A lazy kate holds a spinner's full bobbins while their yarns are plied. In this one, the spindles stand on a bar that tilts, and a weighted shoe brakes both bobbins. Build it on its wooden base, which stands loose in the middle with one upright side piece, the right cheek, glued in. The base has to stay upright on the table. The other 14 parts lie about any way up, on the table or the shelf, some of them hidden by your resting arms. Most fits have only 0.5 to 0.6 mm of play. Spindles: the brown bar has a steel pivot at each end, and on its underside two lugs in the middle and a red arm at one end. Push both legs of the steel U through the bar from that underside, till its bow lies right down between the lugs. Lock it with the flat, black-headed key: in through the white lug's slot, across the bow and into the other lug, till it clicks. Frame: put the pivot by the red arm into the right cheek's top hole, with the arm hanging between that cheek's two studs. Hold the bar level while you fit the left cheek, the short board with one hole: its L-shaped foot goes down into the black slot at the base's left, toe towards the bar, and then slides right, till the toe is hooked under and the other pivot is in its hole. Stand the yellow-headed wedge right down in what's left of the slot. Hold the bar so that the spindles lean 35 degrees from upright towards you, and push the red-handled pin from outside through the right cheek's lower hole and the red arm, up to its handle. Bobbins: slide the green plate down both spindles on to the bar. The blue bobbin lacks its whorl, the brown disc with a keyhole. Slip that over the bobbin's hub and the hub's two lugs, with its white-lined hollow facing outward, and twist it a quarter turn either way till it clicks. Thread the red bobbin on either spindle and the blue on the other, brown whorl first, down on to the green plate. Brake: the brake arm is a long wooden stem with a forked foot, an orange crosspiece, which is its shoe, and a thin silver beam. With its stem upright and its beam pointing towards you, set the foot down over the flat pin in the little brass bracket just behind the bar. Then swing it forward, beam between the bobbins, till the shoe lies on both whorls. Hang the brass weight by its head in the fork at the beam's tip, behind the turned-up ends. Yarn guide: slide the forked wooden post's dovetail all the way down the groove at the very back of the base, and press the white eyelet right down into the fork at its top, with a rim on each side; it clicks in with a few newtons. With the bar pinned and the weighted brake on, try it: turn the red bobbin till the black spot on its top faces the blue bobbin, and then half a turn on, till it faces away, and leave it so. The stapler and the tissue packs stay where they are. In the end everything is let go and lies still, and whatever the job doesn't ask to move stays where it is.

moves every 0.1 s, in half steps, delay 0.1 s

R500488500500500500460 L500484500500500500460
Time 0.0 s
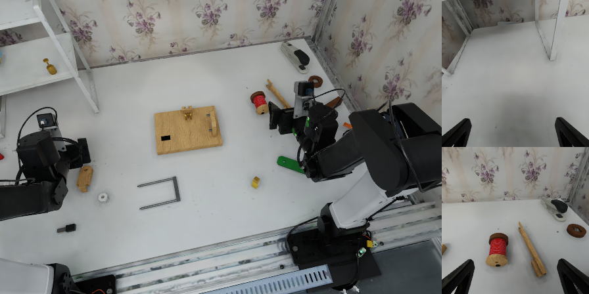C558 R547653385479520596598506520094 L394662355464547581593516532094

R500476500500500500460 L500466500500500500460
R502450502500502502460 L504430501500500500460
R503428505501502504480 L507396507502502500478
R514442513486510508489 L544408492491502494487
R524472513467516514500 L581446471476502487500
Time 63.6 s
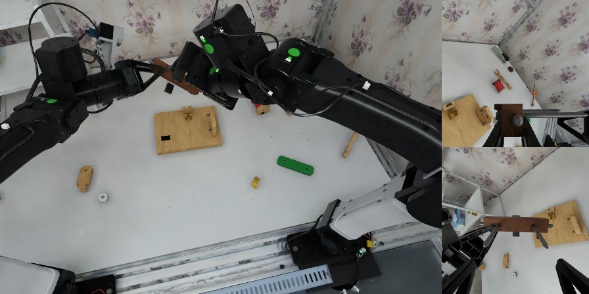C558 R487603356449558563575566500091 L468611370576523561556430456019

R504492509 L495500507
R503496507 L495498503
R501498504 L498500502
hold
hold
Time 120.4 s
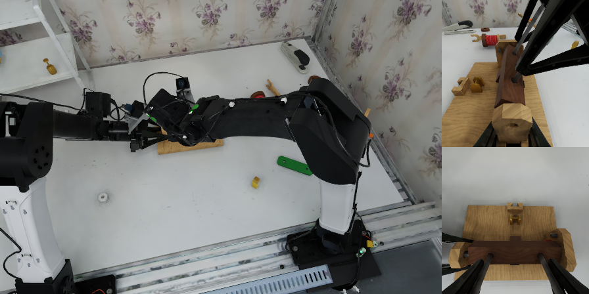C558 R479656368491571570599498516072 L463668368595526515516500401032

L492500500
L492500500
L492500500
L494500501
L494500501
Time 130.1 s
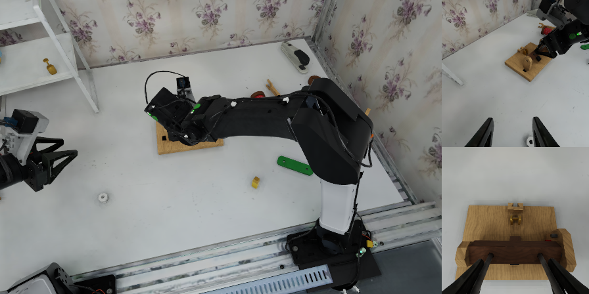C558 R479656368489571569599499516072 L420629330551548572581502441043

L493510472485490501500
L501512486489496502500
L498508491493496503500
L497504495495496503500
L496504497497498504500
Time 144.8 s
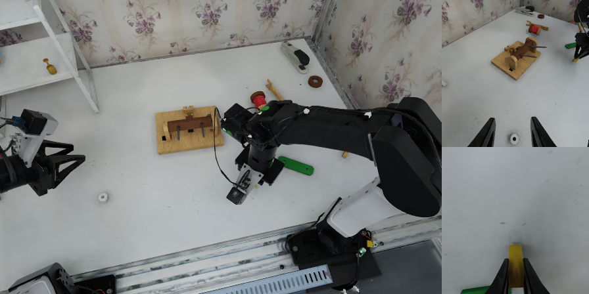C558 R524669330497600500421498561016 L432626327563548561571495430039

R420444513489542549490 L646430514510554469500
R401436517484550560490 L643428518510554467500
R385420525480554572490 L625430518510546469500
R377406527479554579490 L613434518512542472500
R375386527472552582490 L591440516511534476500
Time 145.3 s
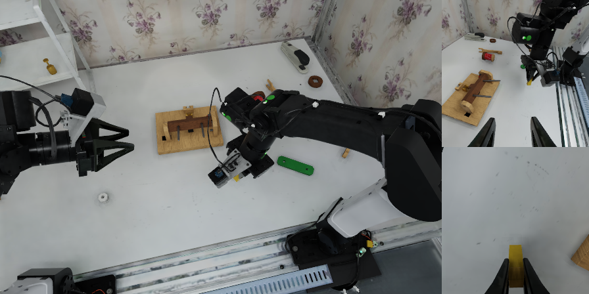C558 R510661331468595495445486582016 L461616328589533532538488408039

R375370525467548585490 L577444513512528480500
R382350522461540586490 L545458511509516485500
R390334519456534589490 L523470507508508491500
R406322510455524587490 L507480505505502495500
R420312503453514585490 L503486505
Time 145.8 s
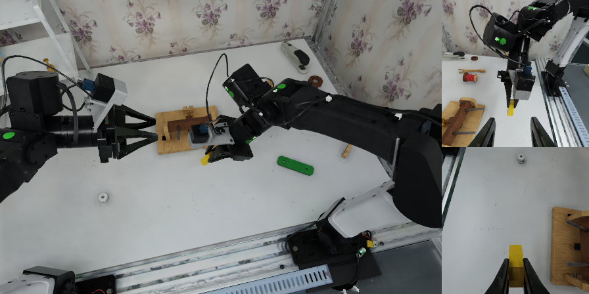C558 R492642334429570489477492597016 L470611330595524522525489404039

R438318494457504575490 L503490505
R455324491462496568490 L501492504
R472348488471492555490 L501494504
R482368488479490547490 L502496502
R489400492491490535490
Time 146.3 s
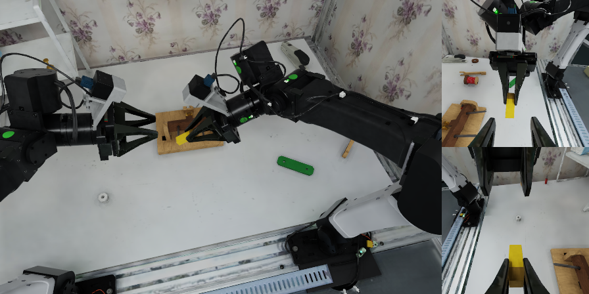C558 R484620332411539477481513597016 L470609330595523522525490404039

R493424497499492526490
R496440501506496522490
R497448504509498518490
R499452506511498516490
R499456506513498515490
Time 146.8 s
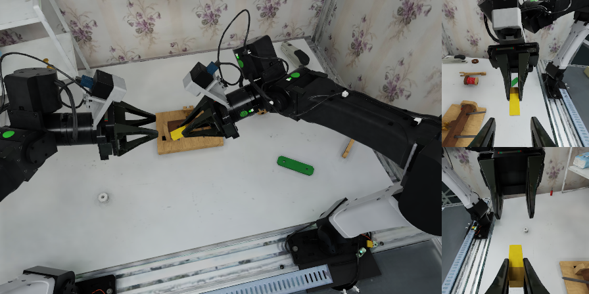C558 R483616331409532473478517596016 L471609330595523522525490404039

R499460506512498512490
R499470504510500510490
R500486502505500505490
hold
R500506502
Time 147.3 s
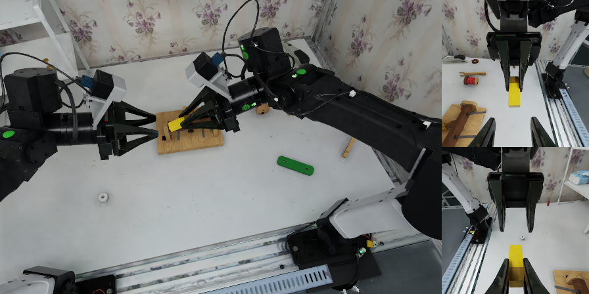C558 R483610331407527474476510597016 L471609330595523522525490404039

R500508502
R500508502
R500508502
R500508502
R500506502
R500506502
R500506502
R500506502
R500506502 L512500502500500502500
R500506502 L524500505501500504500
R500504502 L522500504
L518504510
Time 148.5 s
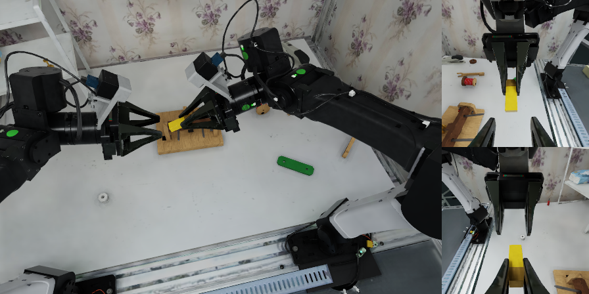C558 R483610332407528474476511596016 L473609330595524520523490403039

L514504513502494502500
L516506513
L510506512
L510506512
L510506510
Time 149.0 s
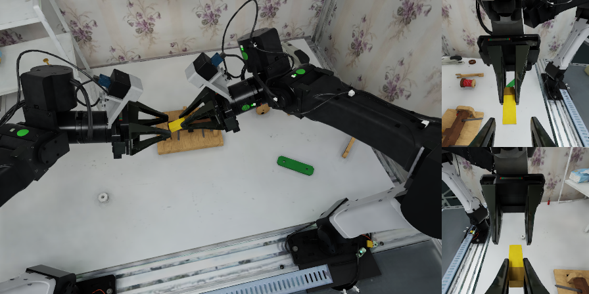C558 R483610332408528474476511596016 L477609331595525521524491403039

L515508509
L515510509
L508510510
L502510509
L499508506
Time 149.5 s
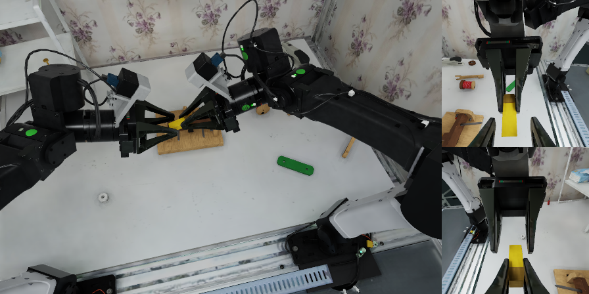C558 R483610332408528474476511596016 L479610331595525521524491403039

L499508504
L499510504
L500510502
L498510500
L498510500
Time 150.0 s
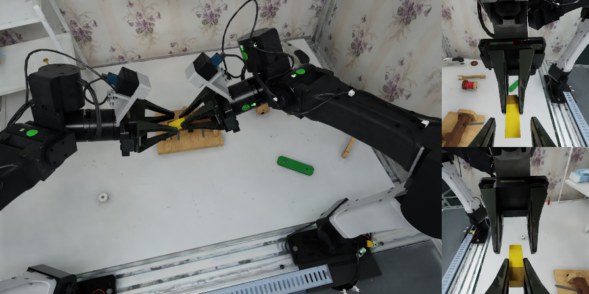C558 R483610332408528474476511596016 L479610332594524523525492404039

L500504500
hold
hold
hold
L500500500500500500461
L500500500500500500461
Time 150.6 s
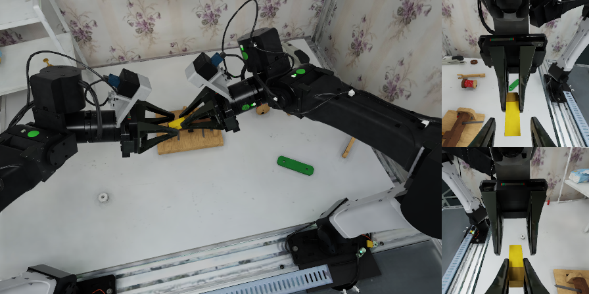C558 R483610332408528474476511597016 L479611332594525523526491404028

L500500500500500500484
L500500500500500500486
L500500500500500500486
L500500500500500500486
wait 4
R500500500502500500514
R500500500502500500510
R500500500500500500508
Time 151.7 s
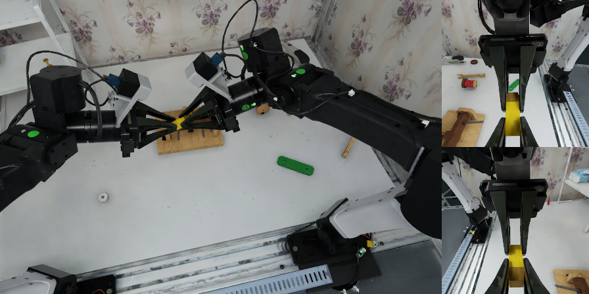C558 R483610332408528474476511597026 L479611332594525523526491404016

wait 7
R508498502
R513496505
R519494506
R522494500
R523494496 L489502494494496499490
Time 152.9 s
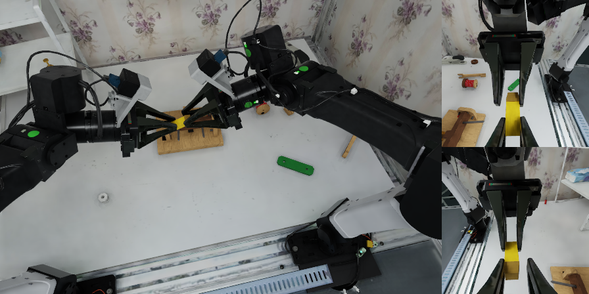C558 R485610334407528476478511597026 L479611333594525523526491404016

R525494495 L480504488486490497490
R525492495 L467508479473480495490
R525490495 L458506474463472491490
R526490493500496500500 L446510473449460488490
R527492489 L441520478439452488490
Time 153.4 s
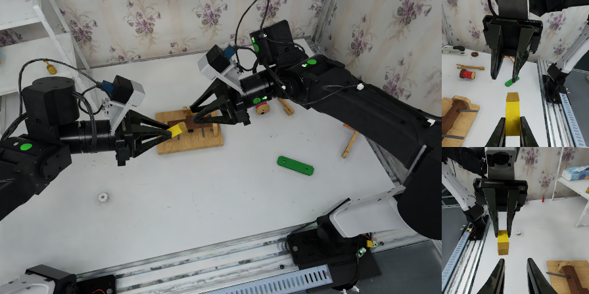C558 R489609336407529478480510597026 L475613328592526529535476410016

R542498492498502498500 L440528484429446488490
R558504497498510498500 L441536491423444487490
R587520505500526492500 L444542497421442487490
R606538508501536486500 L443548499419440486490
R627564517498550479500 L446550504419440486490
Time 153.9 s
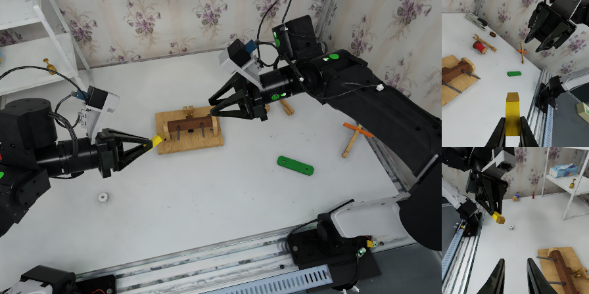C558 R501609341406532492494508600026 L465618325582535544556440443016

R635580526497560473500 L447550508421440485490
R637586529496562471500 L453552513421438485490
R633584528496560471500 L454550518423438487490
R616576522497552475500 L458550527423438487490
R601574515494544476500 L459544533425438487490
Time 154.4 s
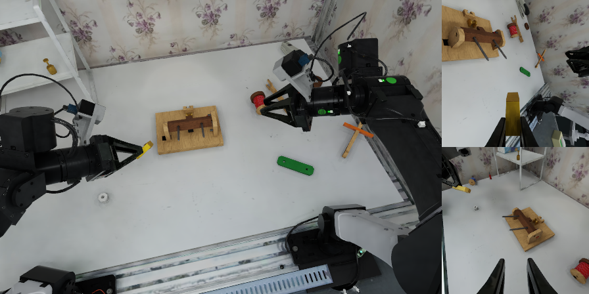C558 R529621350417545533539504592026 L458629327569553548562421499016

R576560507495534483500 L463536542427438486490
R560550504497526485500 L467532546429438486490
R532536494496514491500 L471536554429438486490
R514526491497506495500 L473538556429438488490
R500520488 L476540561431436489490
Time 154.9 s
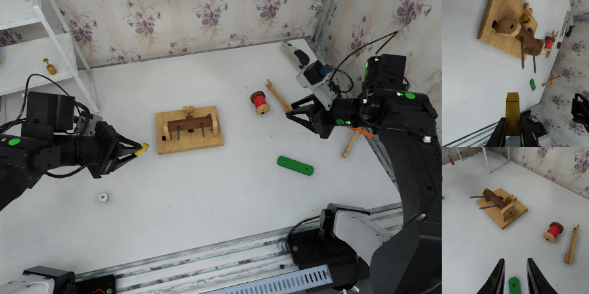C558 R541627353429551547555500583026 L455638336559569542549428549016

R499518485 L479542565431436489490
R498516487 L483544568429436488490
R498516487 L486544573427438488490
R498514489 L489546575429438488490
R499508494 L493546576429440488490
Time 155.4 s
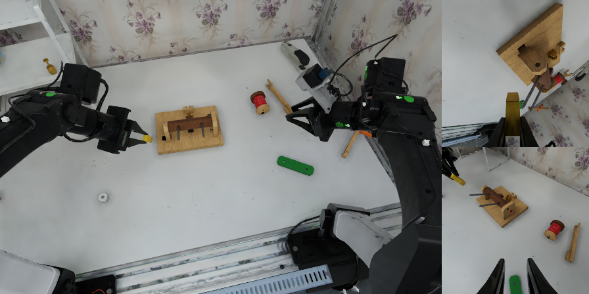C558 R541628352429552547555500583026 L454648351551581528521456588016

R499504496 L497548567432444491490
L500548561436450492490
L505544538446460494490
L510542520456470494490
L512536500468480496490
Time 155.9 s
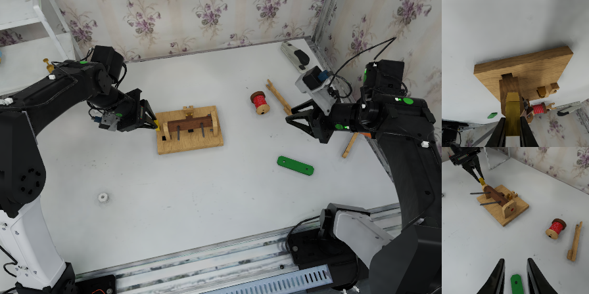C558 R541629351429553547555500583026 L456659369549586515493486599016

L516534491476488495490
L511522488484492497490
L509512487488496498490
L505508487490496498490
L501508486490498498490
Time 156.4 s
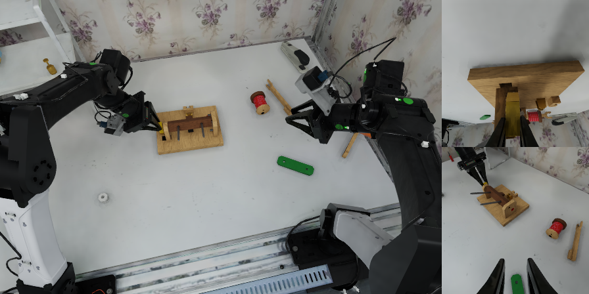C558 R541629351429553547555501583026 L458663370550586512486494599016

L501508484488498500490
L501508484488498500490
L501508484490498500490
L500506488492500498490
L502502492
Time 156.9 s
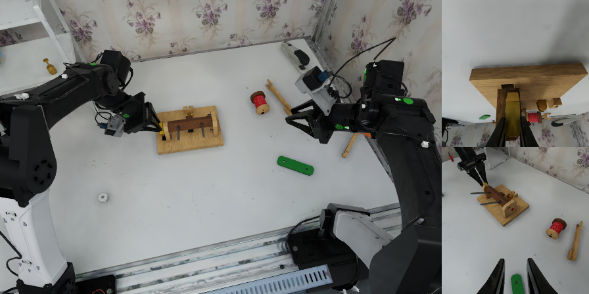C558 R541629351429553547555501583026 L458663369550586511485496599016

L501502494
hold
hold
hold
hold
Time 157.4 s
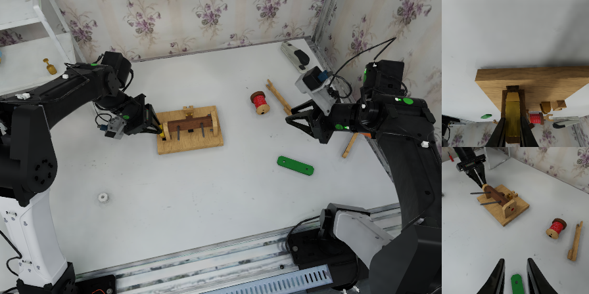C558 R541629351429553547555501583026 L458664368550586509485499599016

L499498504
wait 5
L502502502
L504506501500498500490
L504508501
L502510500
L502512498
L500514498
L501512496
L501512496
L501512494
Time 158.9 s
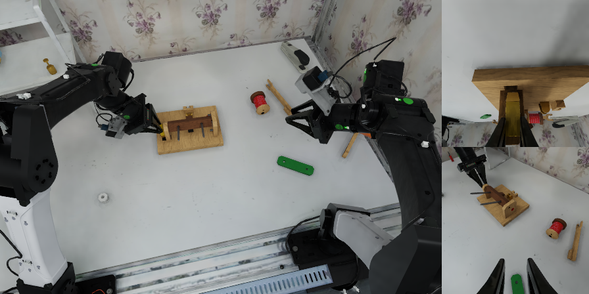C558 R541629351429553547555501583026 L458664369550586509485498599016

L501512494
L501512494
L501512494
L501508496
L498504498
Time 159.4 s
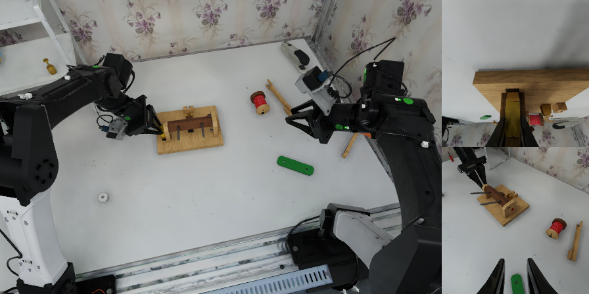C558 R541629351429553547555501583026 L458665368550586509484499599016

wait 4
L500500500
L500502500
L500502502
L500504502
L500504502
L500506502
L500506502
L500506502
L500506502
L498506502
L500504502
hold
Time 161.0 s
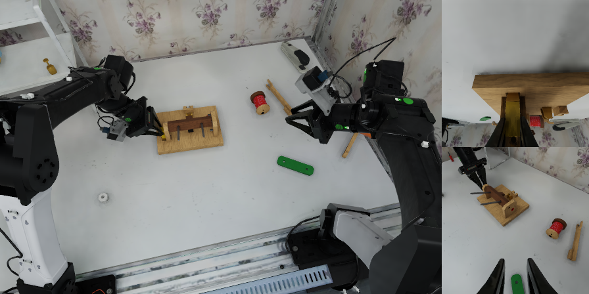C558 R541629351429553547555501583026 L458667368550586509484499599016

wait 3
L500502500
L500506500
L500510500
L500514500
L500514500500500502490
L500514500
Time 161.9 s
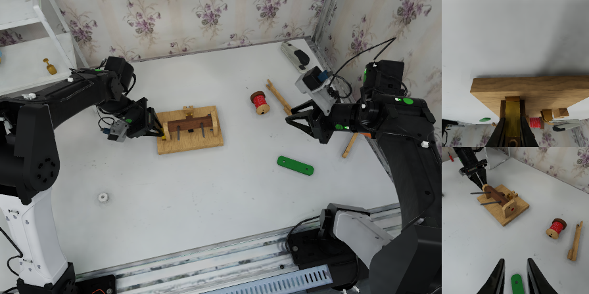C558 R541629351429553547555501583026 L459668368550586509484499599016

L500512500
L500510500
L498508500
L498508500
L498508500
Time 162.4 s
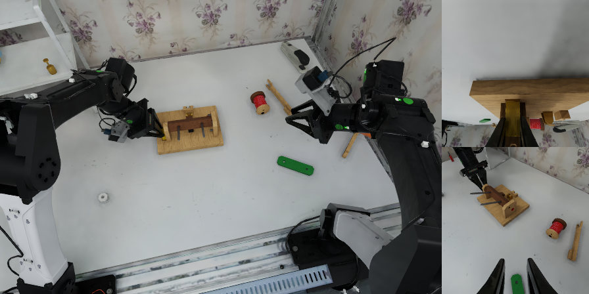C558 R541629351429553547555501583026 L459669368550586509484499599016

L498506500
hold
hold
L498502500500500502514
L500500500500500502513
L500500500500500500511
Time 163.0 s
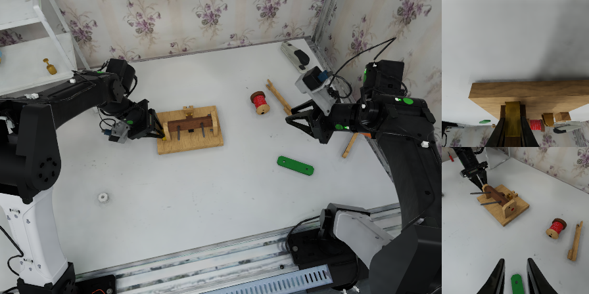C558 R541629351429553547555501583026 L458670368549587509484499599027

hold
L502496498
L502496498
L502496498
L502496498
L502496498
L502496498
L502496498
L502496500
hold
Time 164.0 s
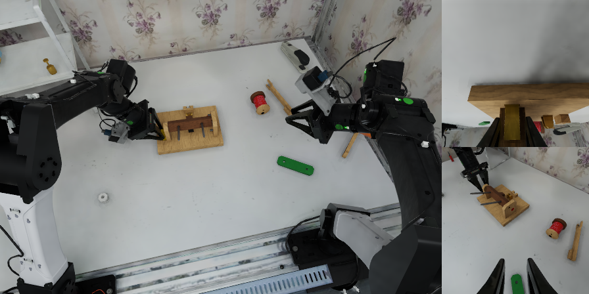C558 R541629351429553547555501583026 L458670368549587509484499599027

hold
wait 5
L490486500500500500509
L482474501500498500509
L472464499502500502505
L467454500
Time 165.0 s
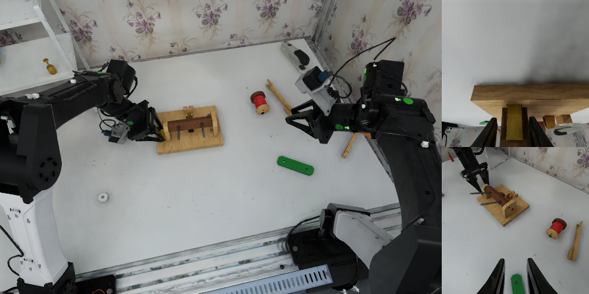C558 R541629351429553547555501583026 L458670367549587507484501599036

L445454498508506510500
L430454495511510516500
L401462487517518530500
L376470480518524542500
L348478473520532555500
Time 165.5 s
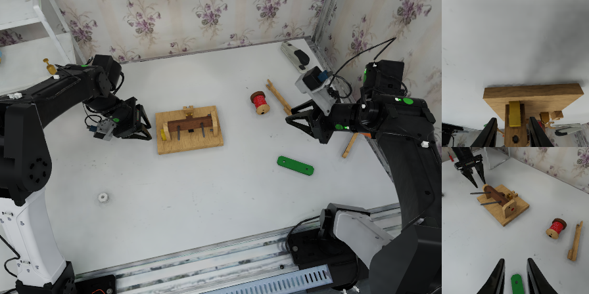C558 R541629351429553547555501583026 L448666367544590508488496599036

L328488463518536563500
L319496457517540569500
L313498456517542572500
L312494461518544575500
L312490470520546575500
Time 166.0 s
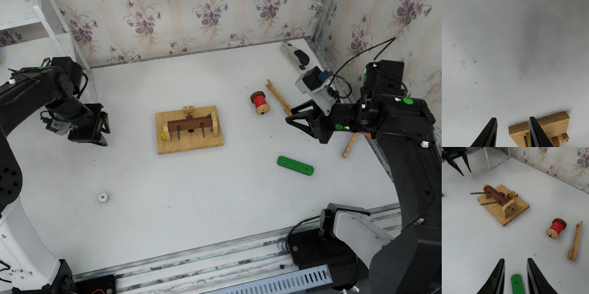C558 R541629351429553547555501583026 L415665358511599513513486598036

L311486478522546576500
L310484482524546578500
L309480485526546578500
L308476491525546580500
L311470498525546580500
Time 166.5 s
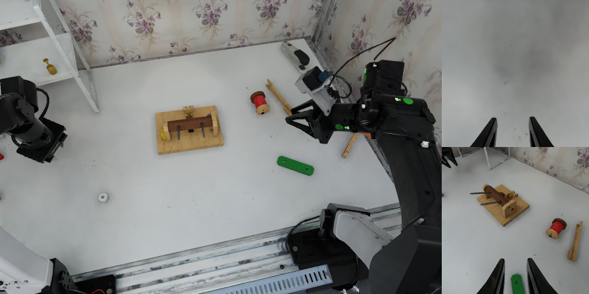C558 R541629351429553547555501583026 L386667350482595524538485591036

L314464503525544580500
L331462508524542576500
L345458513523538572500
L377464527521530559500
L403476540518522544500
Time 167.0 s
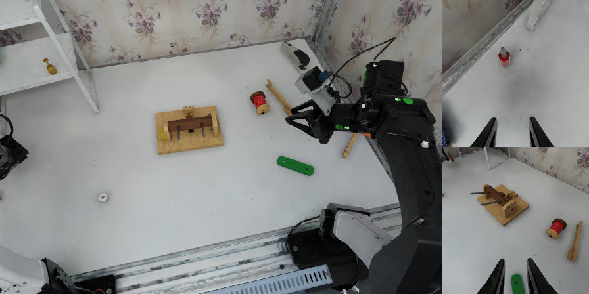C558 R541629351429553547555501583026 L357668345457581539561494579036

L439484539512516531500
L462490527508510520500
L472480519507504516500
L475478513508502514500
L478482508506500511500
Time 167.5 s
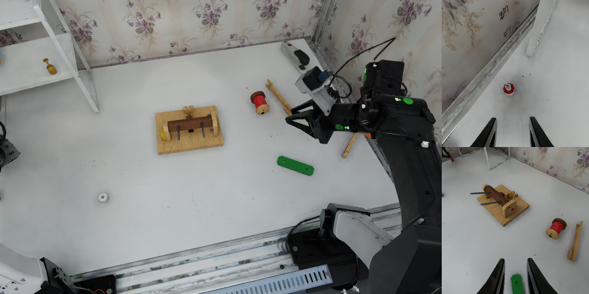C558 R541629351429553547555501583026 L350668349452574547568498573036

L478482508506500511500
L481486504504498509500
L485492501503498505500
L492496500
L494500499
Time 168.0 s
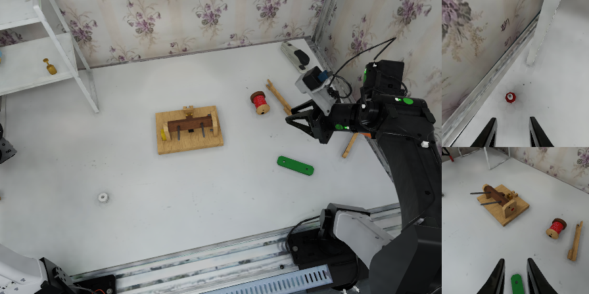C558 R541629351429553547555501583026 L348666350449571549568498573036

hold
hold
hold
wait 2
L505496505500492500500
L511494508500486500500
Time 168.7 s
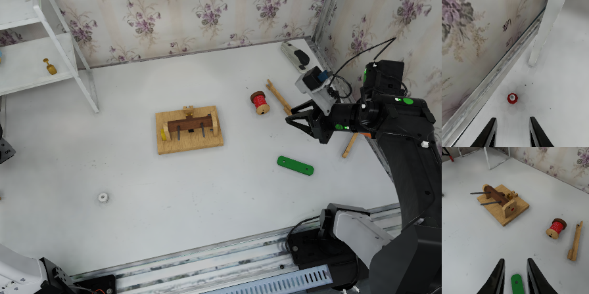C558 R541629351429553547555501583026 L347666350448571548568499574036

L515494509500476498500
L521496508499468494500
L522498504499458494500
L520500500497452493500
L520500494497446495500
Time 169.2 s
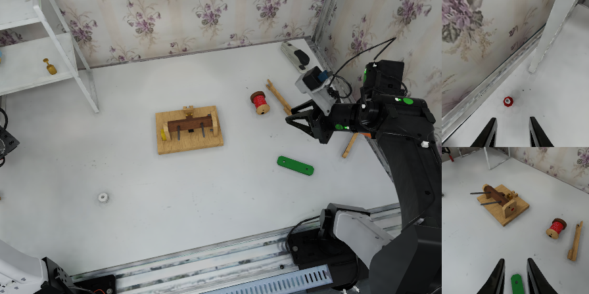C558 R541629351429553547555501583026 L349663353440570539553498585036

L518502489496442497500
L510508482494454497500
L502516478494466497500
L495522475494476497500
L494522480494484499500
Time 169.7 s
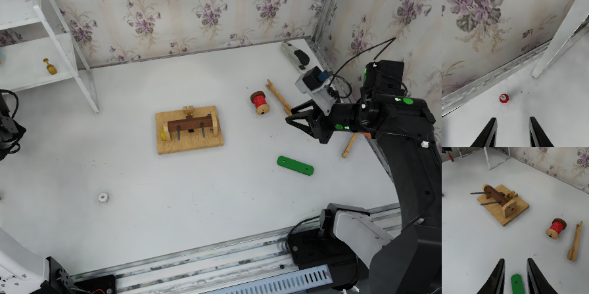C558 R541629351429553547555501583026 L350664354433570525532497595036

L492518488496488499500
L492512490496490499500
L494506491496492499500
L498504491496494499500
L500504490496494499500
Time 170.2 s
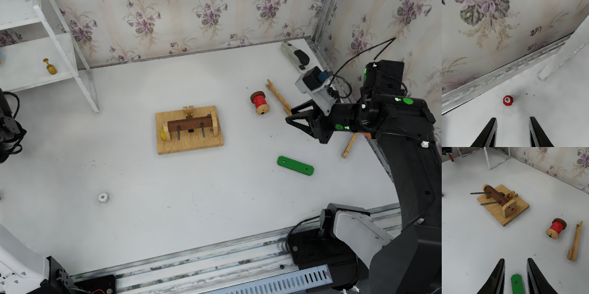C558 R541629351429553547555501583026 L348666354433570522528497596036

L502506488496496499500
L502506488496496499500
L502506490
L503504493
L503504494
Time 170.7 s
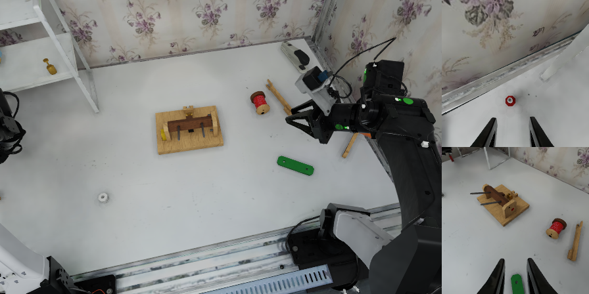C558 R541629351429553547555501583026 L348666353432571520527498596036

L503502496
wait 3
L494510501
L485518503
L476528506
L472528509
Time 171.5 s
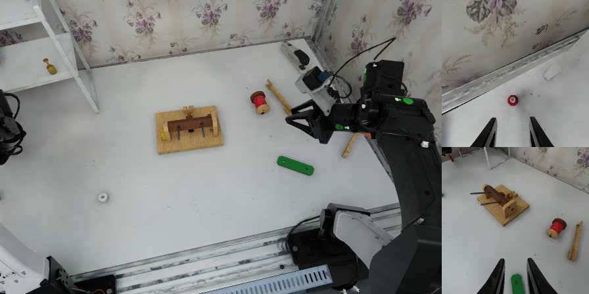C558 R541629351429553547555501583026 L347668353432571518526500597036

L471520513
L480506517504504501500
L482500521506506501500
L483498523508506502500
L481502523508506502500
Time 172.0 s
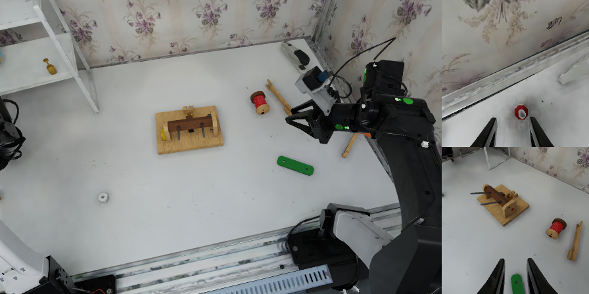C558 R541629351429553547555501583026 L344673352432572516524502597036

L479504522506504501500
L479504522506504501500
L481502523506506501500
L488498520506506501500
L492494519506506501500
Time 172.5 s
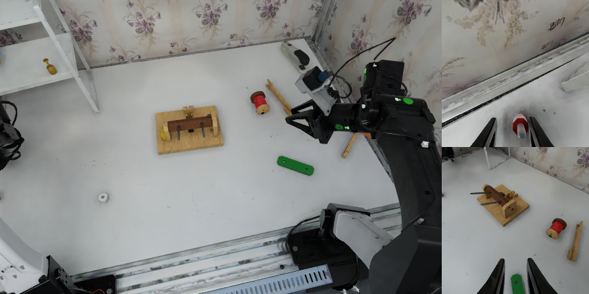C558 R541629351429553547555501583026 L341675352432572516524502597036

L495492517506504501500
L495492517506504501500
L495492517506504499500
L495492517506504499500
L495494515506504501500
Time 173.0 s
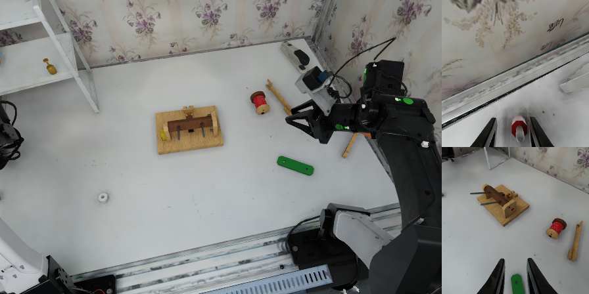C558 R541629351429553547555501583026 L341675353432571517525501597036

L496498509
L497500504
hold
hold
hold
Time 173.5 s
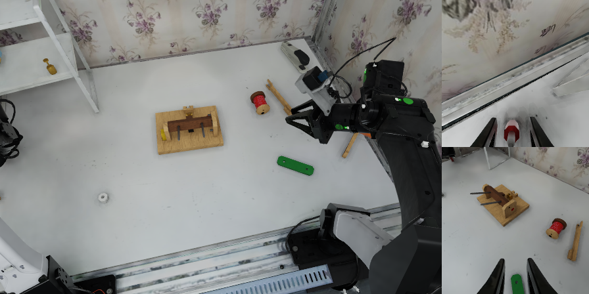C558 R541629351429553547555501583026 L340674355432571520526499596036

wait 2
L500502498498500500465
L500502498498500500465
L500502498498500500485
L500500498500500500488
L500502498500500500488
